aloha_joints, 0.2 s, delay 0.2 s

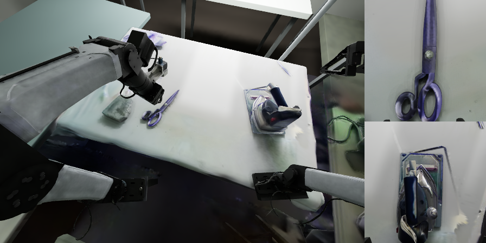R joints -14 77 98 -83 -5 -11, 276 -362 318, 47 -2 -88, -2 -100 1, 95. L joints -21 97 76 -55 4 14, 333 171 129, 20 -15 -97, -59 -81 1, 55. Camera 38 78 562, 39 -3 -92, -4 -100 2
[-0.362, 1.688, 1.326, -0.966, 0.071, 0.250, 0.58, -0.237, 1.337, 1.706, -1.453, -0.089, -0.198, 1.00]

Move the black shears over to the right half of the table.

[-0.372, 1.692, 1.328, -0.928, 0.084, 0.270, 0.58, -0.237, 1.337, 1.706, -1.453, -0.089, -0.198, 1.00]
